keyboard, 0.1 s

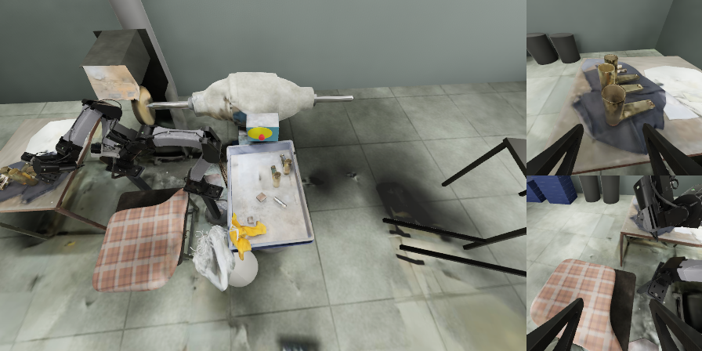R -635 733 495, -77 59 -25, -31 1 95, 92. L -1047 828 539, -94 35 5, 5 -2 100, 81. Camera 1027, 0 85 53, 100 0 0

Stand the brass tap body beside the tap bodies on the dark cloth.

esc
